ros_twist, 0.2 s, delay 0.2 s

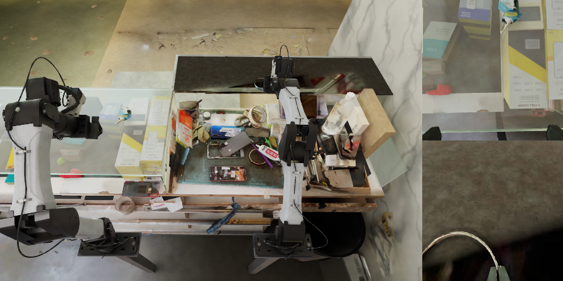R 665 -324 182, 78 -2 -63, -2 -100 1, 3. L 281 354 322, 47 -1 -88, -1 -100 1, 92. Camera -173 -45 938, 56 0 -83, 1 -100 1

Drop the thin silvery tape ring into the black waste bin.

right_twist: {linear: {x: 0.053, y: -0.001, z: 0.140}, angular: {x: -0.01, y: -0.47, z: 0.03}}
right_gripper: {position: 0.000}
left_twist: {linear: {x: 0.000, y: 0.000, z: 0.000}, angular: {x: 0.00, y: 0.00, z: 0.00}}
left_gripper: {position: 0.092}
